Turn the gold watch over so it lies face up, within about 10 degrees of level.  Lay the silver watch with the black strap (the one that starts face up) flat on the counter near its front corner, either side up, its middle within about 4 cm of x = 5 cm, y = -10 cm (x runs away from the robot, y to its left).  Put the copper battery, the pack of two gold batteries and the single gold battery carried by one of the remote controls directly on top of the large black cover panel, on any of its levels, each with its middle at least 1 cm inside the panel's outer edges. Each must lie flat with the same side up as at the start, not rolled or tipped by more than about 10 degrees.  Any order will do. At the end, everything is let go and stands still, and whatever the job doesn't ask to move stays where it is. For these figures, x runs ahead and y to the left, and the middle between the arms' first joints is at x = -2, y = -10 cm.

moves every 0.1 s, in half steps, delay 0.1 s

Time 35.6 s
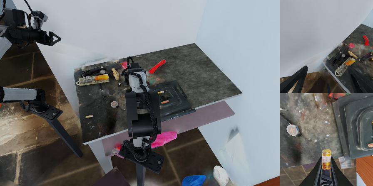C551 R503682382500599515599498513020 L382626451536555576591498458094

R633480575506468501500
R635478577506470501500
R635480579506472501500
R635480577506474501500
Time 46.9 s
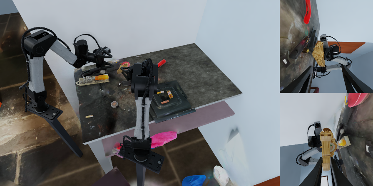C551 R473668433418508557502599489019 L459662445597502474502400500069

R508438497525496504490 L500494490501504496500
R508444497525498502490 L500500490
R508448497522498501490 L501502492
R504458499520500499490 L501508492
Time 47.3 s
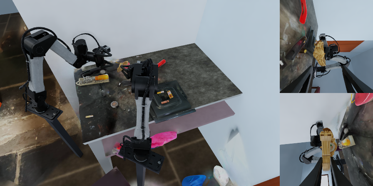C551 R473664433417504556500600492019 L459660444596500473500400499069

R502466500516500498490 L499510496
R500470500514500498490 L500510498
R500476500510500499490 L500510500
R500480500508500499490 L500508500
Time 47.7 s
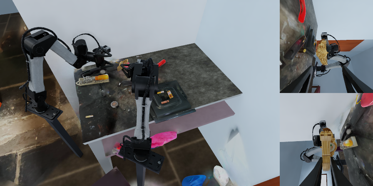C551 R473662433417502556500600497019 L459661444596500473500400499069

R500486502 L500506500
R500494502 L500504500
hold
hold
